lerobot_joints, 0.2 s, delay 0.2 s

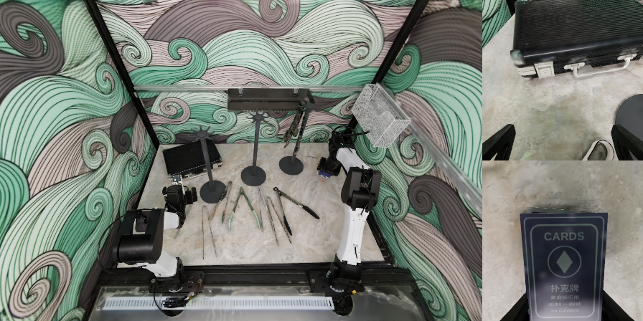R joints -9 136 114 -54 4 16, 509 -401 36, 23 -11 -97, -44 -90 0, 60. L joints 3 90 23 35 -7 -4, 377 343 64, 85 16 -51, 18 -98 -1, 94. Camera -130 60 887, 65 0 -76, 0 -100 0
{"right_j1.pos": -9.3, "right_j2.pos": 136.1, "right_j3.pos": 113.5, "right_j4.pos": -53.7, "right_j5.pos": 4.3, "right_j6.pos": 16.4, "right_grip.pos": 64, "left_j1.pos": 3.2, "left_j2.pos": 89.7, "left_j3.pos": 23.4, "left_j4.pos": 35.0, "left_j5.pos": -6.8, "left_j6.pos": -3.6, "left_grip.pos": 100}

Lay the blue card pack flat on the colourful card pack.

{"right_j1.pos": -8.8, "right_j2.pos": 136.3, "right_j3.pos": 113.6, "right_j4.pos": -52.5, "right_j5.pos": 4.7, "right_j6.pos": 16.3, "right_grip.pos": 52, "left_j1.pos": 3.2, "left_j2.pos": 89.7, "left_j3.pos": 23.4, "left_j4.pos": 35.0, "left_j5.pos": -6.8, "left_j6.pos": -3.6, "left_grip.pos": 100}
